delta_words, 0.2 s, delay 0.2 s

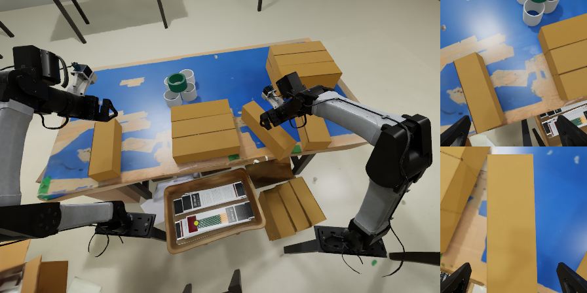R 185 593 497, -25 87 43, 86 -1 51, 95. L -403 414 398, 2 85 53, 99 6 -12, 94. Camera 720, -4 85 53, 100 5 0

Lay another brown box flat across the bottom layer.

R right 0 tipaway 0 L left 4 down 7 near 4 tipnear 5 ccw 2 tipright 3 open 1
